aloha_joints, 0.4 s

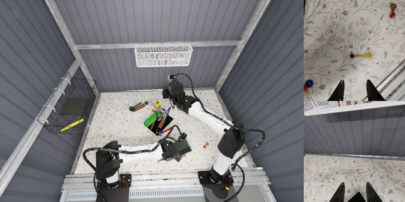R joints 36 104 95 -15 20 18, 479 -35 303, 90 22 -38, 17 -97 -14, 33. L joints -77 97 71 -38 -15 -32, 136 -75 115, 36 -35 -86, -66 -75 3, 35. Camera -118 74 898, 64 -1 -77, -3 -100 -1
[-1.336, 1.686, 1.233, -0.662, -0.268, -0.558, 0.38, 0.621, 1.822, 1.667, -0.268, 0.355, 0.306, 0.36]

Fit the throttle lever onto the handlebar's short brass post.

[-1.330, 1.763, 1.154, -0.496, -0.299, -0.552, 0.38, 0.621, 1.822, 1.667, -0.268, 0.355, 0.306, 0.36]
